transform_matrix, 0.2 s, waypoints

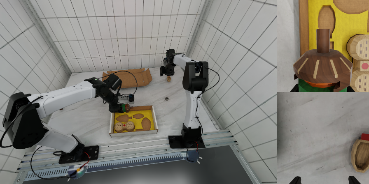R 522 -299 84, 41 7 -91, -1 -100 -8, 58. L 201 59 120, 5 -38 -93, -100 4 -7, 48. Camera -164 -1 675, 66 -7 -75, -11 -99 0
right matrix: 0.913 -0.010 0.408 0.522 -0.041 -0.997 0.068 -0.299 0.406 -0.079 -0.911 0.084; gripper: 0.058
left matrix: -0.062 -0.997 0.055 0.201 -0.926 0.037 -0.376 0.059 0.373 -0.074 -0.925 0.120; gripper: 0.048

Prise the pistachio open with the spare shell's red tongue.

right matrix: 0.907 -0.134 0.400 0.522 -0.123 -0.991 -0.052 -0.352 0.404 -0.002 -0.915 0.074; gripper: 0.056
left matrix: -0.022 -1.000 -0.014 0.192 -0.976 0.025 -0.217 0.086 0.217 0.009 -0.976 0.098; gripper: 0.037
